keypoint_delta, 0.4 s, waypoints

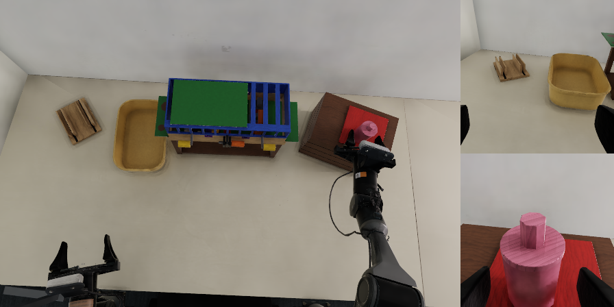R 413 815 288, 23 29 93, 97 1 -24, 70. L -336 814 -3, -15 22 96, 99 -2 16, 99. Camera 1002, 3 96 28, 100 -3 0

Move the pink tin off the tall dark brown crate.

R501503514504501498495501500
